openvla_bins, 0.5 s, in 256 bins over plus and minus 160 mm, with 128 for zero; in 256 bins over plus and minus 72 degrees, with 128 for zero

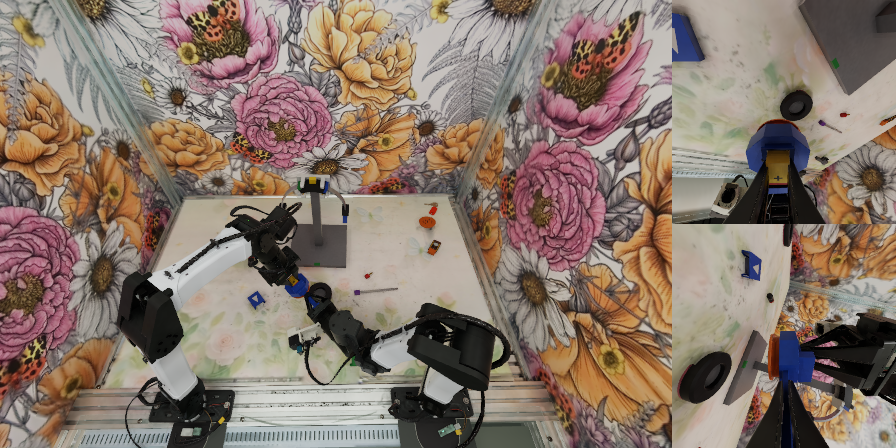R -73 203 823, -62 -47 63, -28 -62 -74, 7. L -123 156 836, 31 61 73, 71 -66 24, 19. Camera 887, 0 -64 -77

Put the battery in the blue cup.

128 127 128 128 128 128 0 127 128 128 128 128 128 0
